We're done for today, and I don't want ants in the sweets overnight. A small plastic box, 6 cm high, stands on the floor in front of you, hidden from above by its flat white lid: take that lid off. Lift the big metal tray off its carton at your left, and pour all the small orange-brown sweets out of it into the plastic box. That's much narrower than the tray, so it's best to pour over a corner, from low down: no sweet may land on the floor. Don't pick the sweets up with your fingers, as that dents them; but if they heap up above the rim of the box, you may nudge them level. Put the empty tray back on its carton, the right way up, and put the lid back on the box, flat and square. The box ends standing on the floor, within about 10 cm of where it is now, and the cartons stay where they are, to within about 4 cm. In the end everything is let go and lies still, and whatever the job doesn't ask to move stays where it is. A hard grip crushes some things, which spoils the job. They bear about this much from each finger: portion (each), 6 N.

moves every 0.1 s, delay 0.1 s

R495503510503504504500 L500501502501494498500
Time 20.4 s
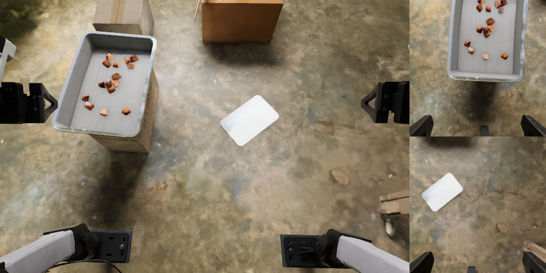C569 R587606306499588548600502499092 L412608307502589546600499498092

R489506521505508508500 L500503504503489495500
R475518536507512515500 L500508505504482492492
R463526546508513521500 L501510505505477490492
R454536554508514526500 L503509503507474489490
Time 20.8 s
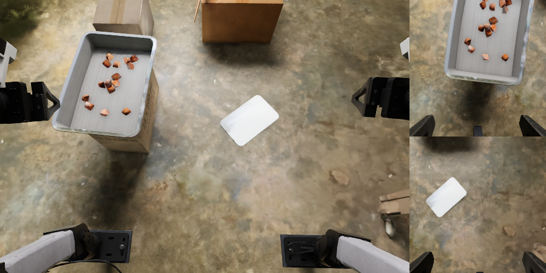C569 R583611311496587549599509493092 L412612308502590544599494508087

R449538559508515529500 L504507503508473489494
R445538562508515530500 L503508502508472489490
R443537562509514530500 L502508503508471489493
R443536561509514531500 L502509504508471489491
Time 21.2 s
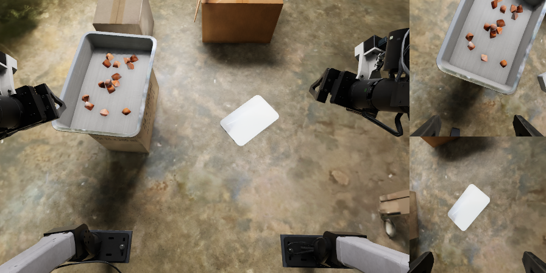C569 R568628325483585550593531480092 L414618308501589546593483532074

R443535561509514531500 L502509504508471489494
R442534561509514532500 L501509504508471489491
R441533560508513532500 L501509504508471488494
R441533558508513532500 L501509504508471488491
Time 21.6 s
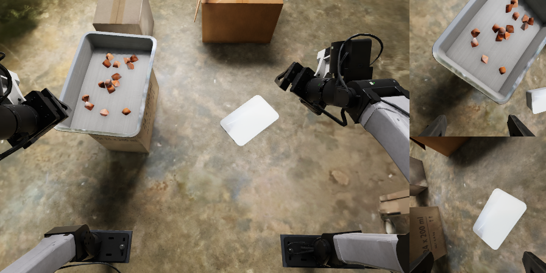C569 R552646340469578554579553469092 L416625307498588547580473554063

R441532557508513532500 L501509504508471489493
R442533555507513531500 L501509504507471489490
R442534553506512531500 L501510504507471489494
R444536549505511529500 L500510503507470489491
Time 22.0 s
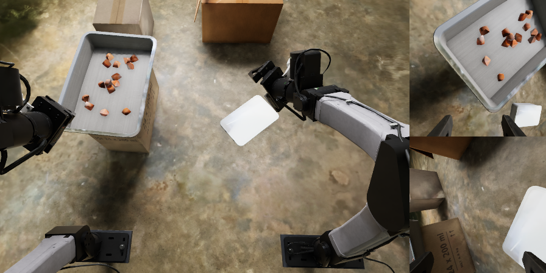C569 R537664354459569560559570459092 L417631307496588548560464572051

R446533548506510527500 L501510502508470489494
R456526541507506521500 L501510503508471489491
R466522533508503515500 L500509503508471489494
R479518521506501510500 L500510506508472489491
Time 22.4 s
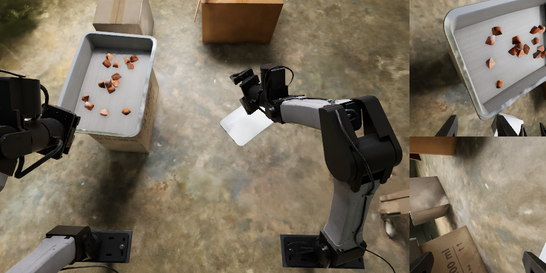C569 R524684363453563562540578451092 L419637307494588547535457583039

R485519513504499506500 L501510508509474490494
R487509508504498505500 L501518510509480493494
R488499508504498504500 L500525512508486496500
R488492508505498504500 L497528507505491499500
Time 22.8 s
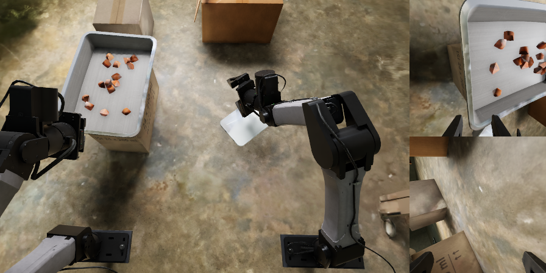C569 R523692365452562563537579450092 L420645308492587548513453587030

R488491507505498504500 L496526504502495501500
R488492507504498504500 L496514504502497501500
R488493506503497503500 L497505505502498502500
R490495504502497503500 L497499505503498502500
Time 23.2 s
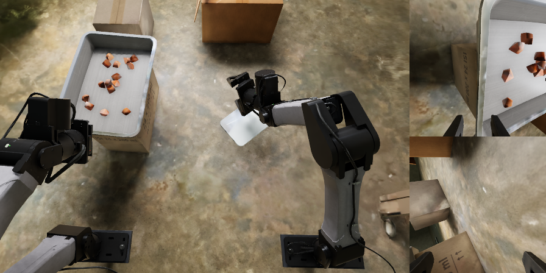C569 R522691366451559564535581452092 L420653308491588547508453588030

R493498501 L497499503502498502500
R497502499 L497500502
R499503499 L496500501
L497501500
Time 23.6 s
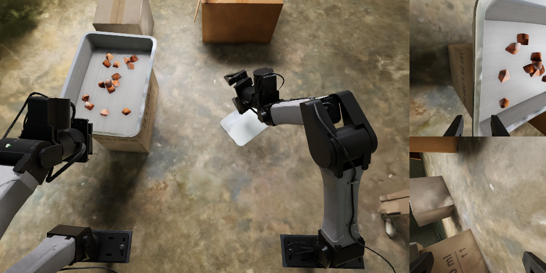C569 R520690367449557564535582454092 L420653309491587549508452587030

L498501500
hold
hold
hold
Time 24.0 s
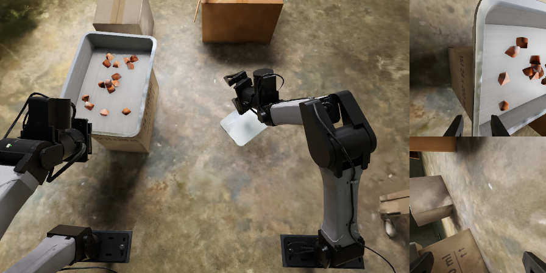C569 R519690367449557564535582454092 L419653309489586549507452587030

hold
R500503500501500500500 L500504507502501500500
R500507501502500500500 L500508514504501499500
R501514499 L499515517503501500500
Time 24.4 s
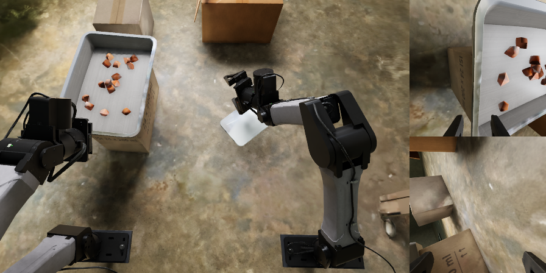C569 R519690367448557564534582455092 L419654310489586549508451587030

R502519497 L498517518503501500500
R503515494 L498516518503501500500
R505509492500500499500 L497515517503501500500
R507505490 L496513517503501500500
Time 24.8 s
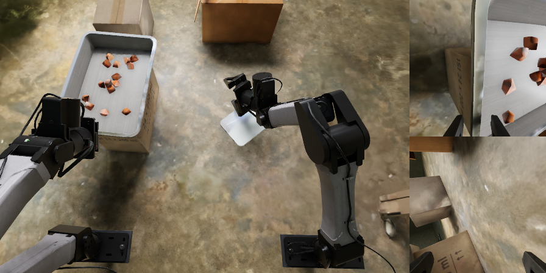C569 R519694367448556565534583456092 L420661313488586549508451587030

R508506487 L495513516503501500500
R510504486 L495515514
R511500486 L495517512501502500500
R513498486 L496512508500502500500
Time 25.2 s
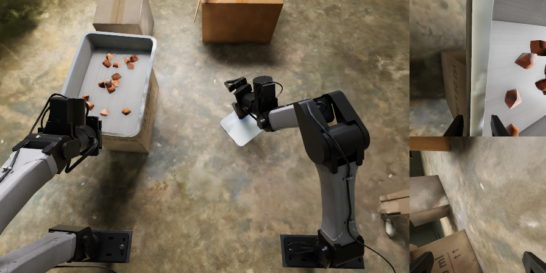C569 R520696365448556565534583456092 L419667317488586550507451587030

R515499484 L497505504499502499500
R515499482497500498500 L498500502
R516500481497500498500
R518500481497500497500 L500499501500503499485
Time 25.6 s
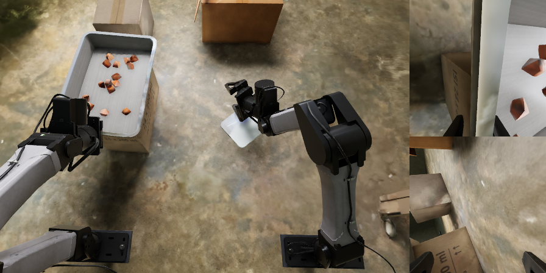C569 R520695363447554566533584458092 L418669318487586549506452587030

R520500482497500497500 L500499501500503499485
R521501482497500497500 L500499501500503499477
R521502481496501497500 L501499501500503499484
R521498481496501497500 L501499500500501498491
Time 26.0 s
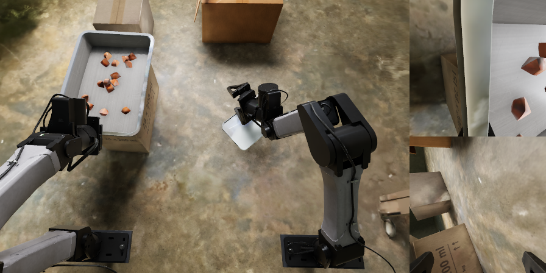C569 R522695359446554565533584458092 L417669318488586549508452587009

R521494480495501496500 L502500499499501498492
R520483480497499497500 L501497498499500499492
R519473481500498498500 L501494498
R523462474506495502500 L501491497
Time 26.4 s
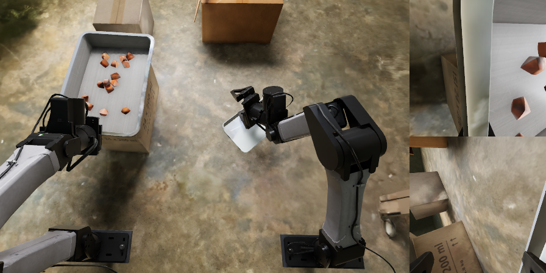C569 R526693355447556564534583455092 L417670318488587549509452587009

R527455468512492506500 L501489496498499499492
R535461457517488509500 L501482495
R538466453521486511500 L501476494
R540473448522485512500 L501469496
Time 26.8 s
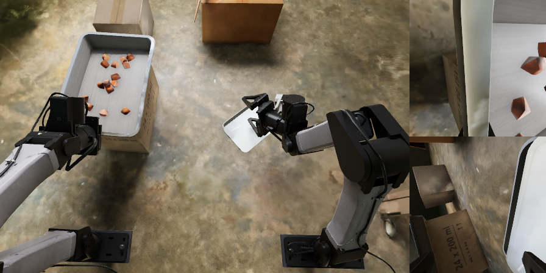C569 R535687343440549563530587460092 L417669317488588547509454588009

R539476446522485511500 L501464498
R534485455520488509500 L502460504503499499492
R530500461515491506500 L502458510507499499492
R517517472508494503500 L501462512509499499492
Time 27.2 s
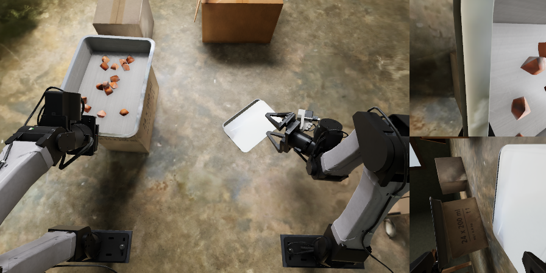C569 R550685329431533564520594473092 L417665314488590542509459591009

R510525482504497501500 L501466513510499499492
R501524491503498500500 L501468515511499499492
R499519498502499499500 L501469516511499499492
R497509506503500499500 L501469517511499499492
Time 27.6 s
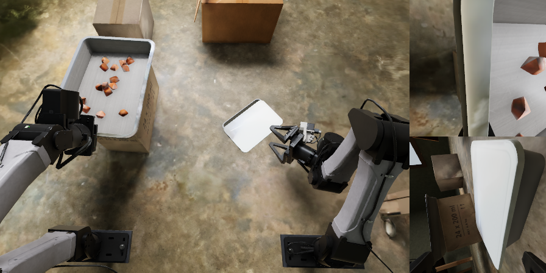C569 R554695323429531563517595472092 L417663313489591540509461591009

R494504510502501499500 L501469517511499499492
R489505512 L501471517512499499492
R488508514 L501475518512499499492
R489509514498502499500 L501482516510499499492
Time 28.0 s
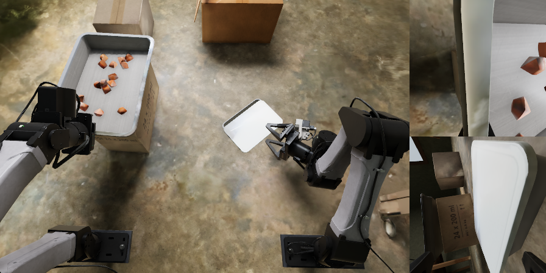C569 R550697327427529562518595477092 L418659314489590542509459591009

R491508513499502499500 L501490513507499500492
R496506508498503499500 L500496510505499500492
R500507502497503499500 L500498508503499500492
R504505499497504499500 L500498506
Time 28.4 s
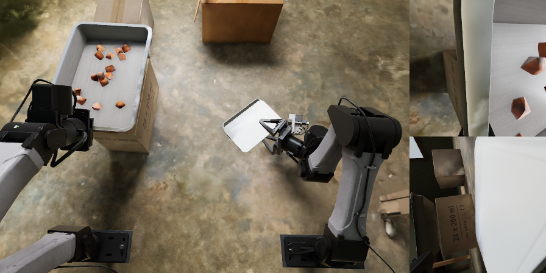C569 R546698331426528561518596478092 L418656316489588547509454588009

R504505498497504499500 L500499504
R504505498497503498500 L500501503
R504505498498503498500 L500501502
R503505497498502499500
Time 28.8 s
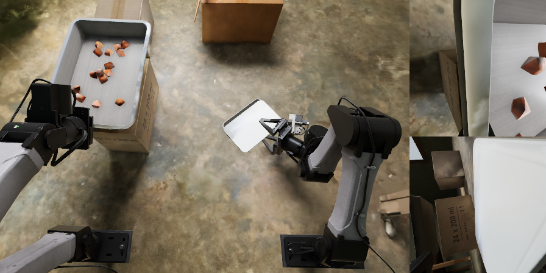C569 R547698332427529562518596477092 L418655317489587549508452587009

R502504497 L499502500
R501503496 L499502500
R501503497 L499502500
R501502498 L499502500
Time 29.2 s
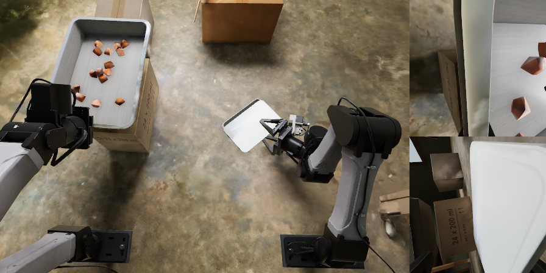C569 R547699331428530563519595476092 L418655318489587549508452587009

L499502499
hold
hold
hold
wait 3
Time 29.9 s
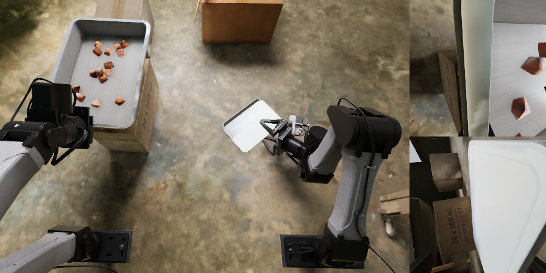C569 R547699331428530562519595476092 L417656318489587549508452587009

hold
R499500497500499500482 L501501499500503500492
R498500495500498500482 L502501499499506500492
R498499494500498500472 L502501497498510500492
R498499494500497500480 L503501496497514501492
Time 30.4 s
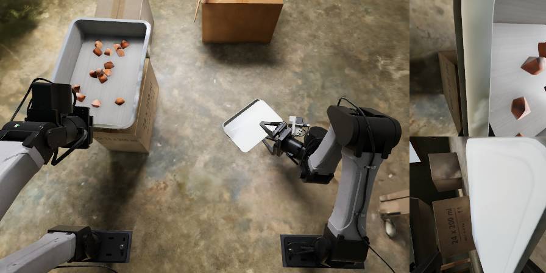C569 R547700330428531562519595475070 L417656318489587549509452587009

R498496497500498500472 L503497494494518501492
R497493499500498500481 L505493493491521501492
R497490501501498500472 L507487495489524502492
R498486503502498500481 L509486496486526503492
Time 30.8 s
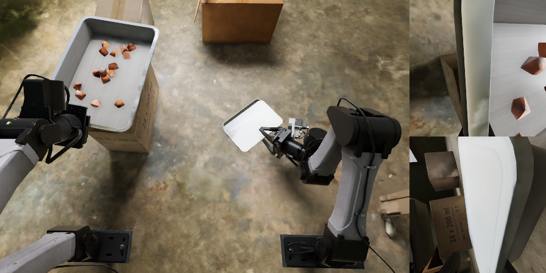C569 R547701329428533561519594472033 L416653318491588547521455587009

R498480506504498500472 L512489498484527505492
R497475509505498500481 L514491498482527506492
R498477509505499500491 L519494501481527506492
R500493503498501500495 L522495503480527507492
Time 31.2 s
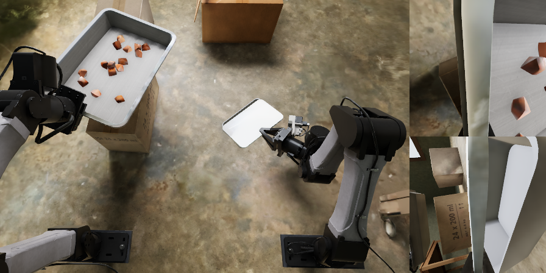C569 R546697330426530560519595476006 L416646324492590542542465584009

R499489499497500500495 L529497507481528508492
R499482498497500500495 L532500508482527509492
R503471489499498500495 L533504507483524510492
R509461485503497499495 L533507506483522510492
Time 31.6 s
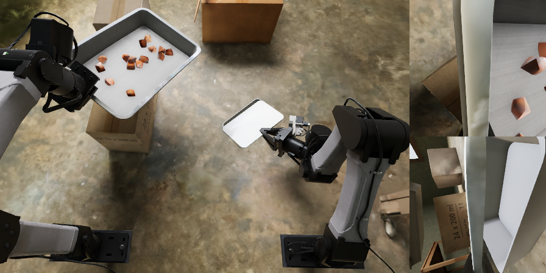C569 R546696328426533559519594472006 L424641335492593536564477573009

R520465471506495499495 L531510503483519510492
R530474458507494500495 L529511500483517510492
R533487444503493502495 L526511494484513510492
R529492436500492504495 L522509490484511511492
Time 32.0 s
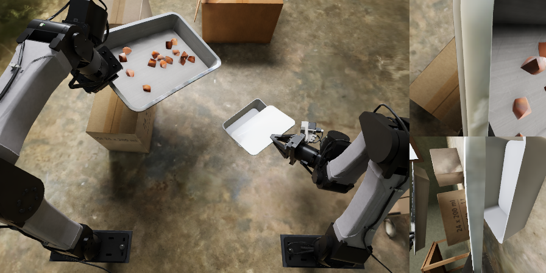C569 R555690318428535560520593471005 L434641344488594533578489561009

R525485441503492504495 L517507485484507510492
R522479445505493505495 L512506482484505510492
R520479463506496504495 L507505479485502508492
R520479481507499503495 L504505477485501507492
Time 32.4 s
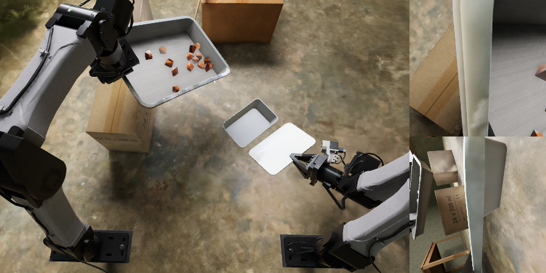C569 R568689302429537560521593469006 L441640348482593531583498556009

R512480493507499503495 L502504476485500506492
R502480498507497503495 L501504476486500505492
R496482499506497504495 L501504477487499505492
R497482502506498504495 L500504477487499505492
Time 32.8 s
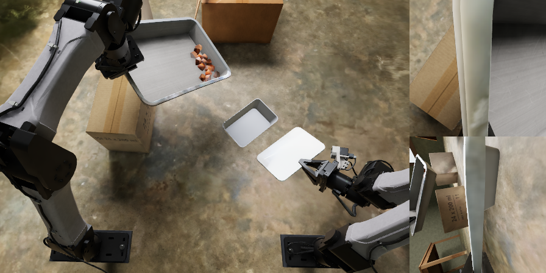C569 R573689299430537561523593470006 L443638349479593529584502554009

R499482504506499504495 L502504479489499506492
R500482505506499504495 L504505480490500506492
R500485505505499503495 L508504481493502508492
R500490503504500503495 L511503482495503509492
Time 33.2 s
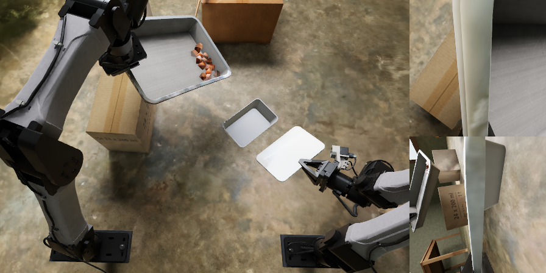C569 R572686299428534561522594473006 L445636350475592531585505553009

R499495501 L514503484498504510492
R499498500 L517502487501505510492
L519503488505506510492
L519504489508507510492
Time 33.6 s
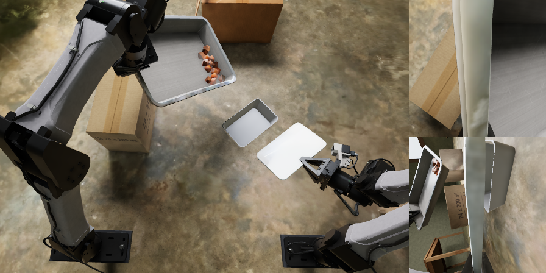C569 R572684300427530562520595476006 L452635350471588537588509548009

L517502486511509509492
L516492484515510508492
L514484485520511506492
L514481488523511505492
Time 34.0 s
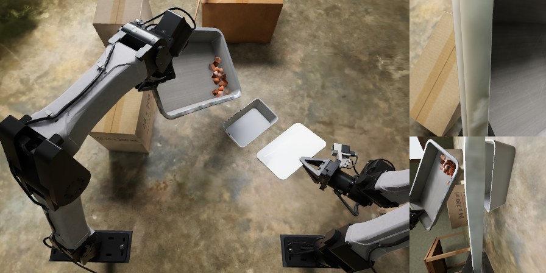C569 R572684299427530562519595476006 L460642347468583546591514538009

L513484488523510504492
L512488487523509505492
L511492486522509506492
L509493484521508506492
